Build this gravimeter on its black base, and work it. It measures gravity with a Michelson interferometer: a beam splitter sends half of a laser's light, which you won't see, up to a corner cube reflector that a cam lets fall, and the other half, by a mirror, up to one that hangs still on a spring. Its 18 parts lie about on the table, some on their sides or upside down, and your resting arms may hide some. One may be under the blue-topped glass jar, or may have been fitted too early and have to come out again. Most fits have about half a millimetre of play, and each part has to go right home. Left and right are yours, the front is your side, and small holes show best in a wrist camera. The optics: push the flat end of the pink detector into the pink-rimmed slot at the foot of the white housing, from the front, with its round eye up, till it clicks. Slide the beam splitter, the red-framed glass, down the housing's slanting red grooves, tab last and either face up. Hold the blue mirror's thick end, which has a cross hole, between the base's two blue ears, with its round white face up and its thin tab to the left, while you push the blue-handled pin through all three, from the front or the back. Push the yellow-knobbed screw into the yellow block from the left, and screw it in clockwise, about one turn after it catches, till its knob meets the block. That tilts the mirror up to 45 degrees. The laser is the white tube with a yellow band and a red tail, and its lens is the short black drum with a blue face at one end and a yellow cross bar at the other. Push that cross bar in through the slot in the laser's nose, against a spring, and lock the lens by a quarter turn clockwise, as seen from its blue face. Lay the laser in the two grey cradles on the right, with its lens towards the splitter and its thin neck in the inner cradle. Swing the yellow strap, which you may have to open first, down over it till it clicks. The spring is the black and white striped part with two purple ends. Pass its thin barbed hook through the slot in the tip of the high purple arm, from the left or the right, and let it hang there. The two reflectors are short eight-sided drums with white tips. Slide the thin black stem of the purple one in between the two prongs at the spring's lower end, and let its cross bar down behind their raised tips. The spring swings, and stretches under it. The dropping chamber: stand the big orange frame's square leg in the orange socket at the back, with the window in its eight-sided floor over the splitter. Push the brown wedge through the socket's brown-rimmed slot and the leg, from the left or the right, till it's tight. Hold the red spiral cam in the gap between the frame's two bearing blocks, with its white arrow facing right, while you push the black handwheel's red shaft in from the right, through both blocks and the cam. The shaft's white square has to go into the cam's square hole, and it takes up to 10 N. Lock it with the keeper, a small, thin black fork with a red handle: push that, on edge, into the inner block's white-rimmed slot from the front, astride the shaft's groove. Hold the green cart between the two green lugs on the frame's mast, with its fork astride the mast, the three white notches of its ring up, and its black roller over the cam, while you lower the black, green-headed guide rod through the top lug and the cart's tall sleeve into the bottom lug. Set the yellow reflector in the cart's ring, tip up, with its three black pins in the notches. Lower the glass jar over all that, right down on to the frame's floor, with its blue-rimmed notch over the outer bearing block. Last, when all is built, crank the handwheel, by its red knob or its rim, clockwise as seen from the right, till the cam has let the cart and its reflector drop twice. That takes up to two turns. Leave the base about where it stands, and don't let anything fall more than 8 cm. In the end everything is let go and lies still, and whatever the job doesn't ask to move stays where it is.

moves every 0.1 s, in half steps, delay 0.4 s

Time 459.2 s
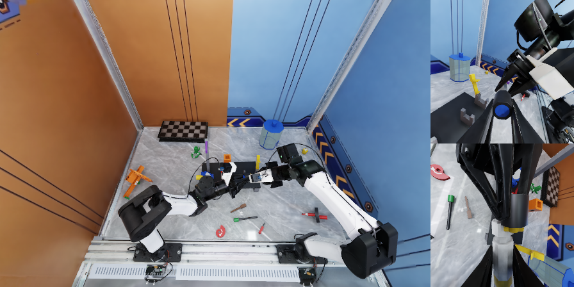C550 R547678351446578531484454587028 L535670347594494535532473409025

R495494504 L500530500493500510490
R495494504 L500530500493500510490
R497494505 L500526500494500508490
R497494505 L500524500494500508490
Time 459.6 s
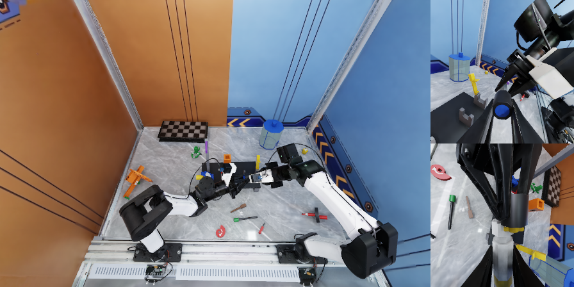C550 R547678350446579530484455588028 L535670346593494535532472409025

R497492505 L500524500494500508490
R497492505 L500522500496500507490
R497492505 L500522500496502507490
R495492504 L496520499496500507490
R498492503 L488520499496500507490
R498492503 L484518499496500507490
R498492503 L483518500494500508490
R499492504 L481518497494500508490
R501494506 L479516495494502508490
R501494506 L477516494496502507490
R504494508 L476516496494502508490
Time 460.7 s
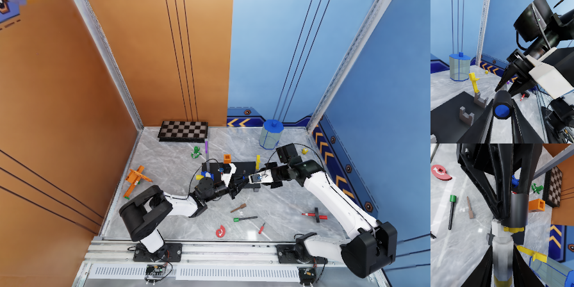C550 R547679350446579530483455588028 L535670346593494535532472410025

R508496510 L473516497494502508490
R506496509 L472516495494502508490
R507496507 L478518497494502508490
R508506496 L488486499
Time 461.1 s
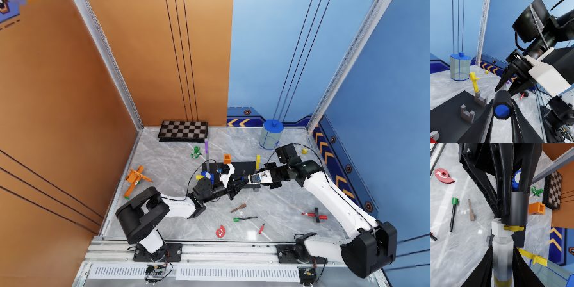C550 R545678349444578528482455588028 L533670345593494535532472409025

R508526481486500493490 L497430508516500480490
R508536477482500490490 L499410512522498474490
R510534478482500490490 L498406513523498472490
R508532481484500492490 L498406513523498472490
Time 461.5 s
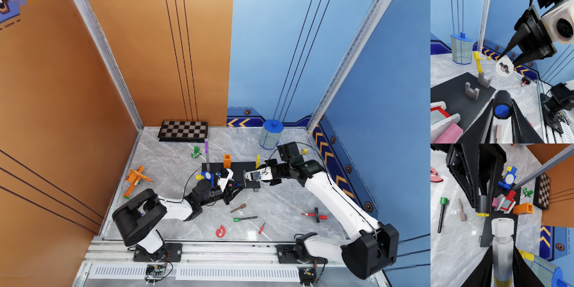C550 R545674353442574536485447584028 L530683343593511534536467413025

R507526486488500492490 L499406512523498472490
R506518492493500496490 L501410510522500474490
R505512496 L503418507521500476490
R504508501 L502436504515500481490
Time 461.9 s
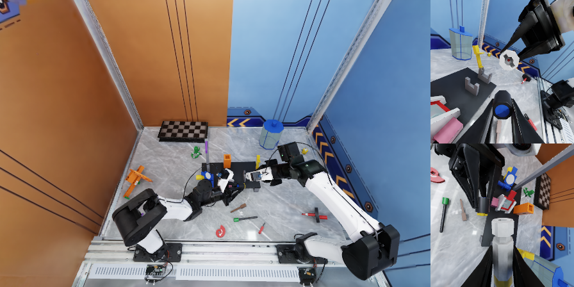C550 R546675352443575534484450585028 L529684343593514534536466413025

R503508499 L500462500511500488490
R502506501 L501482498506500494490
R500504500 L500492500
hold
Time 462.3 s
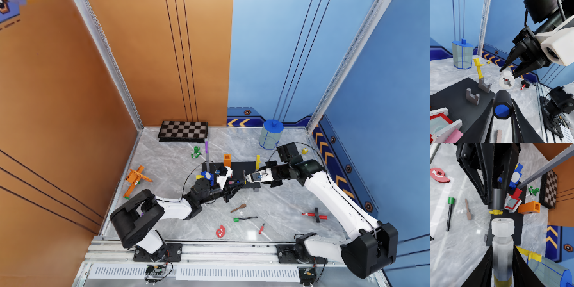C550 R546676351444577531484453587028 L529676344594504535534469411025

hold
hold
hold
hold
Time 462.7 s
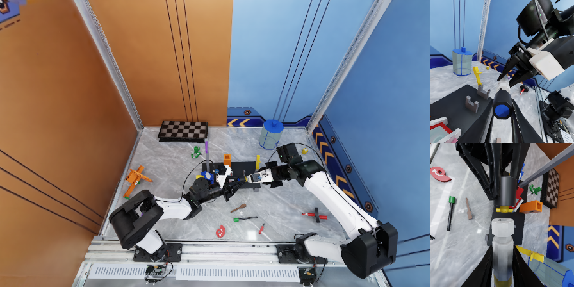C550 R546677350445578530483454587028 L529672344594499535533471410026

hold
hold
hold
hold
L500504500
L500504500
L500504500
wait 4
L498500499494504516490
L498500499490508529490
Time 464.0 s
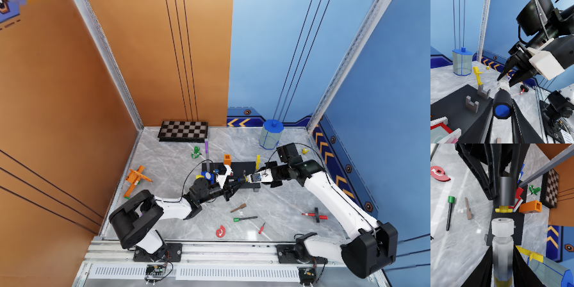C550 R546677351445578531483453587028 L529672344594499535533471410026

L498496499488510535490
L499512497485512540490
L506544494483510537490
L510562492483508529490
L506556492487506520490
L506540494489504512490
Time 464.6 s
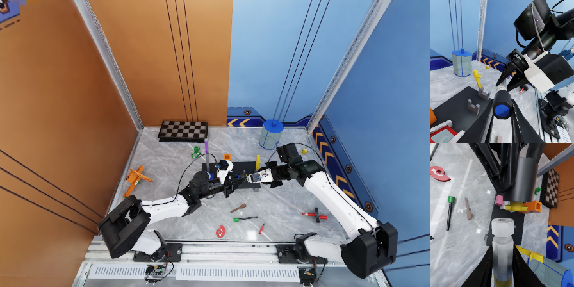C550 R546677351445578531483453587028 L530666345594506533533474409025

L507526497493502507490
L507520497497502505490
L508518498
L508516498
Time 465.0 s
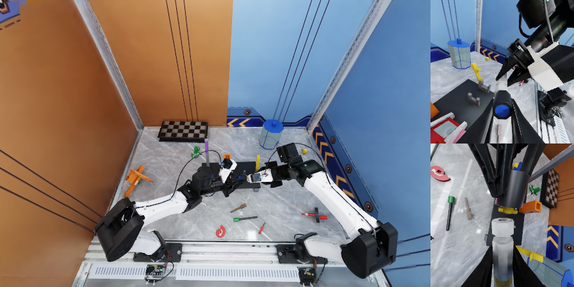C550 R546677351445578531483453587028 L530670344594519529534473410026

L506514499
L503506499
hold
hold
